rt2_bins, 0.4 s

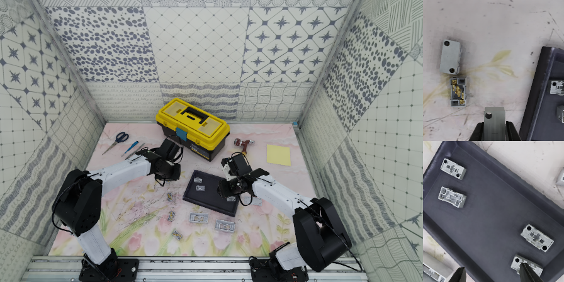R 280 -117 86, 27 39 -88, 36 -89 -28, 48. L 350 106 76, 30 -14 -94, -9 -99 12, 20. Camera -109 -63 886, 63 0 -77, 0 -100 0

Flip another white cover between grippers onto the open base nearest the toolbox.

0 124 119 121 100 153 99 116 133 139 119 170 129 123 233
